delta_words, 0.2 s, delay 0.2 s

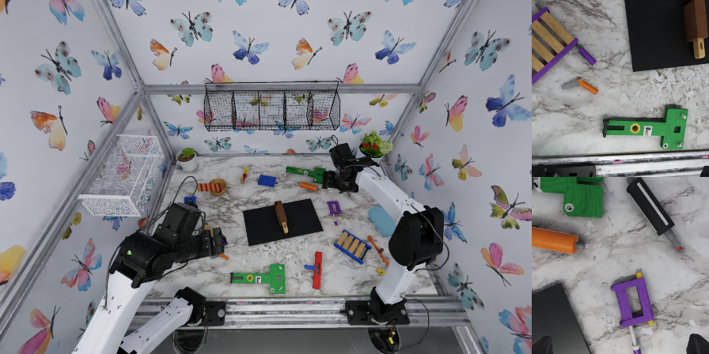R 286 719 540, 11 90 42, 98 -3 -19, 85. L -166 618 255, 23 87 44, 95 -30 9, 95. Camera 881, 0 78 63, 100 0 0

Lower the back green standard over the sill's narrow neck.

R left 14 down 22 away 54 tipaway 4 cw 1 tipleft 3 close 1 L tipaway 0
